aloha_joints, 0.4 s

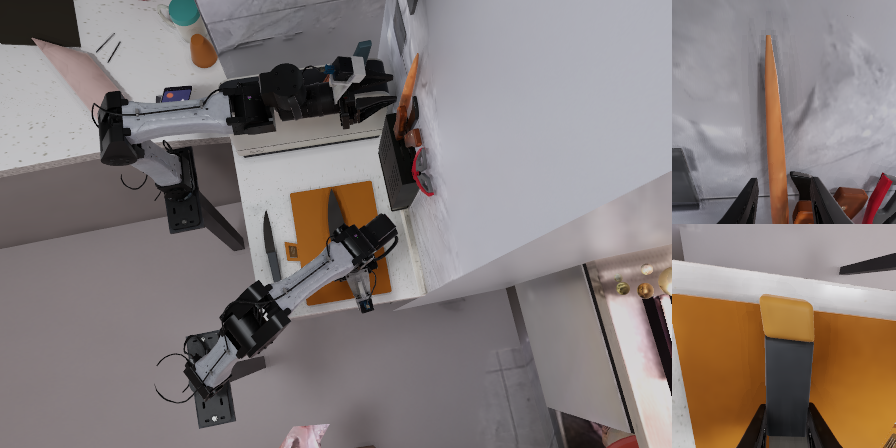R joints 28 126 99 -64 4 112, 370 -48 43, 1 -6 -100, -100 -9 0, 29. L joints -3 82 77 8 0 -1, 477 203 439, 100 -5 5, -5 -100 2, 39. Camera 302 -201 1382, 4 19 -98, 98 -20 0
[-0.049, 1.439, 1.340, 0.143, 0.002, -0.023, 0.41, 0.482, 2.197, 1.720, -1.122, 0.061, 1.956, 0.31]

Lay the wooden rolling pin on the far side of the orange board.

[-0.049, 1.439, 1.340, 0.143, 0.002, -0.023, 0.42, 0.488, 2.222, 1.705, -1.092, 0.058, 1.963, 0.00]
